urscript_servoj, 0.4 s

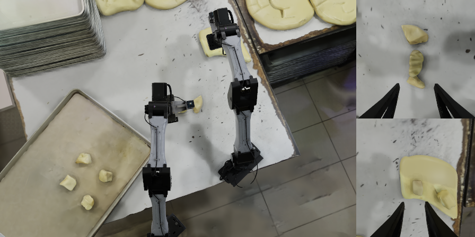R joints -33 134 125 -64 -1 -6, 444 -511 101, 26 -14 -96, -45 -89 1, 42. L joints -43 140 133 -68 16 79, 356 -168 84, -2 -35 -93, -83 53 -18, 67. Camera 96 46 1459, 15 -15 -98, -68 -73 0
servoj([-0.5686, 2.3393, 2.1890, -1.1240, -0.0234, -0.1113]) # right
rq_move(142) # right
servoj([-0.7465, 2.4517, 2.3147, -1.1912, 0.2795, 1.3756]) # left
rq_move(74) # left

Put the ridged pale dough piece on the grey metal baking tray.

rq_move(140) # right
servoj([-0.7583, 2.4573, 2.3260, -1.1954, 0.2744, 1.3871]) # left
rq_move(71) # left
